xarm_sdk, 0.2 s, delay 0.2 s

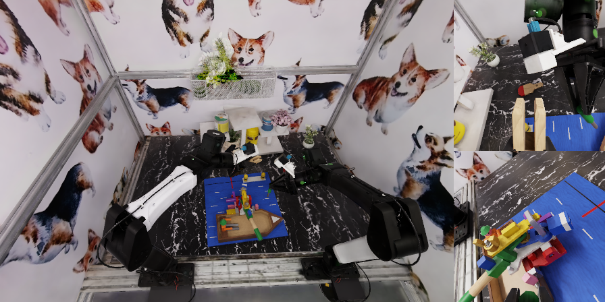R 265 -114 183, 6 89 -45, 84 -29 -46, 12. L 300 -23 299, 25 -88 -39, -95 -13 -30, 19. Camera -145 74 863, 66 -1 -75, -3 -100 -2
right.set_servo_cartesian([264.6, -114.0, 182.8, -134.3, -50.2, 32.9])
right.set_gripper_position(116)
left.set_servo_cartesian([300.1, -22.6, 299.3, -143.0, -60.4, -115.2])
left.set_gripper_position(178)

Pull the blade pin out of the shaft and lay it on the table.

right.set_servo_cartesian([304.7, -138.3, 151.1, -162.3, -72.9, 62.2])
right.set_gripper_position(0)
left.set_servo_cartesian([340.5, -23.0, 257.7, -181.3, -51.9, -69.8])
left.set_gripper_position(0)
